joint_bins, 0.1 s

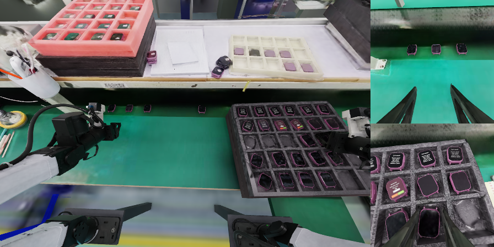R joints -49 97 64 -27 -26 -37, 322 -556 114, 65 -6 -76, -8 -100 0, 41. L joints 1 82 33 8 0 0, 371 305 79, 75 1 -66, 2 -100 0, 60. Camera 119 -40 565, 48 3 -88, 3 -100 -2

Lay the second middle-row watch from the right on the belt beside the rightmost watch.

128 128 128 128 128 128 110 128 128 128 128 128 128 166
